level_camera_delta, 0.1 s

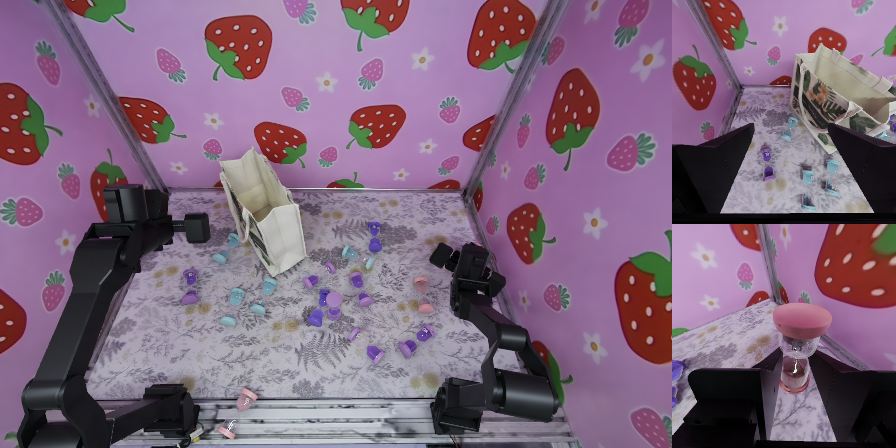R 373 756 491, 40 47 79, 85 15 -51, 25. L -358 562 465, -3 60 80, 100 0 3, 86. Camera 872, 0 78 63, 100 0 0

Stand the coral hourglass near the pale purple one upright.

R536524518503505481475 L500500500500500500500
